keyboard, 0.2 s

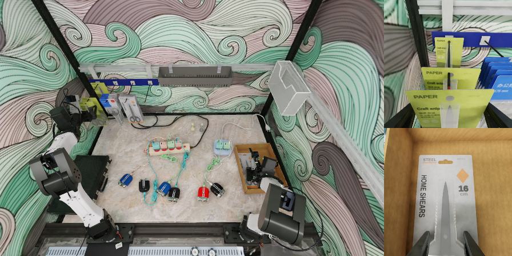R 317 858 399, -1 80 60, 100 -1 3, 41. L -577 610 657, -1 17 98, 100 -1 1, 83. Camera 883, -1 77 64, 100 1 0

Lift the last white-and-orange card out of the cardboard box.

R> x1 L> x5
